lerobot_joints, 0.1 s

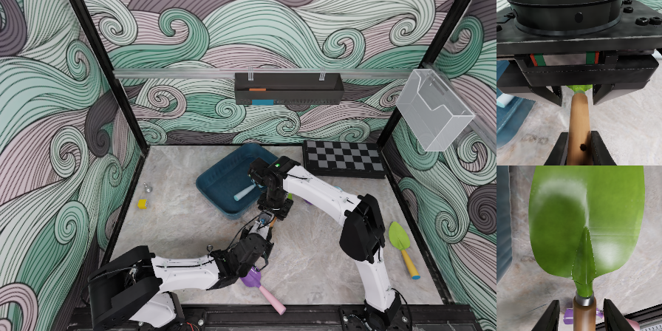R joints 46 124 114 -82 -1 74, 292 -14 123, -1 0 -100, -51 -86 0, 44. L joints -62 80 29 23 -29 -12, 242 13 127, 79 -46 -41, -52 -86 -3, 22. Camera -127 75 884, 65 -1 -76, -1 -100 0
{"right_j1.pos": 45.7, "right_j2.pos": 124.0, "right_j3.pos": 114.2, "right_j4.pos": -81.5, "right_j5.pos": -1.1, "right_j6.pos": 74.5, "right_grip.pos": 47, "left_j1.pos": -62.2, "left_j2.pos": 79.7, "left_j3.pos": 28.9, "left_j4.pos": 23.3, "left_j5.pos": -29.3, "left_j6.pos": -12.4, "left_grip.pos": 24}

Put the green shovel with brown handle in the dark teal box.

{"right_j1.pos": 45.4, "right_j2.pos": 123.6, "right_j3.pos": 115.8, "right_j4.pos": -82.8, "right_j5.pos": -1.1, "right_j6.pos": 74.5, "right_grip.pos": 48, "left_j1.pos": -62.4, "left_j2.pos": 79.6, "left_j3.pos": 28.7, "left_j4.pos": 25.0, "left_j5.pos": -30.4, "left_j6.pos": -12.9, "left_grip.pos": 0}
